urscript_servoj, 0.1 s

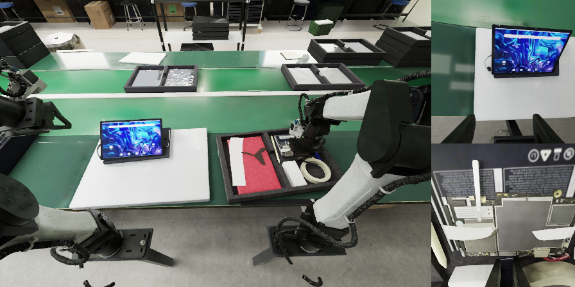R joints -12 99 57 -48 0 -14, 278 -341 31, 0 0 -100, 3 -100 0, 12. L joints 40 77 85 -82 21 30, 236 400 265, 44 -10 -89, 8 -99 15, 60. Camera -85 -16 588, 62 -1 -78, -2 -100 0
servoj([-0.2132, 1.7257, 0.9997, -0.8401, 0.0055, -0.2427]) # right
rq_move(221) # right
servoj([0.6994, 1.3360, 1.4879, -1.4298, 0.3702, 0.5286]) # left
rq_move(93) # left

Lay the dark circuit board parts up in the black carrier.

servoj([-0.2131, 1.7260, 1.0010, -0.8406, 0.0055, -0.2425]) # right
rq_move(181) # right
